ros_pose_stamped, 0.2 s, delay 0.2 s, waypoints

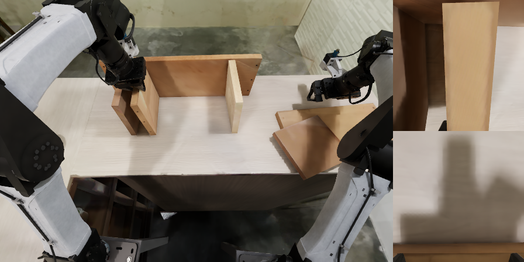R 525 -419 68, 31 4 -95, 19 -98 2, 87. L 436 185 155, 18 -12 -98, 13 -98 14, 21. Camera 75 -22 578, 48 5 -88, 9 -100 -1
right_pose: {position: {x: 0.5249, y: -0.4188, z: 0.0677}, orientation: {x: -0.983, y: -0.097, z: -0.159, w: 0.003}}
right_gripper: {position: 0.0868}
left_pose: {position: {x: 0.4362, y: 0.1849, z: 0.1553}, orientation: {x: 0.992, y: 0.072, z: 0.084, w: 0.066}}
left_gripper: {position: 0.0207}

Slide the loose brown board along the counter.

right_pose: {position: {x: 0.5293, y: -0.4185, z: 0.0449}, orientation: {x: -0.983, y: -0.093, z: -0.154, w: 0.019}}
right_gripper: {position: 0.0871}
left_pose: {position: {x: 0.4249, y: 0.1751, z: 0.1528}, orientation: {x: 0.992, y: 0.051, z: 0.061, w: 0.095}}
left_gripper: {position: 0.0000}
